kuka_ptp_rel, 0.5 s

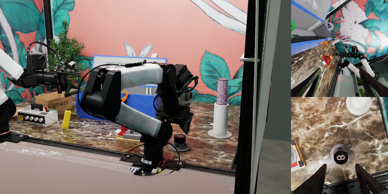R joints -23 29 29 -61 -3 -6, 136 -346 77, 41 -12 -90, -26 -96 1, 68. L joints -23 62 16 42 55 -57, 218 84 193, 26 -96 -6, -45 -18 88, 91. Camera -973 -642 518, 90 34 -27, 35 -94 0

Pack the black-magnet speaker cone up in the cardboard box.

R: GRIP(67.9)
L: PTP_REL {A1 -0.13, A2 -0.60, A3 1.03, A4 1.54, A5 -2.50, A6 -7.31}
L: GRIP(92.8)
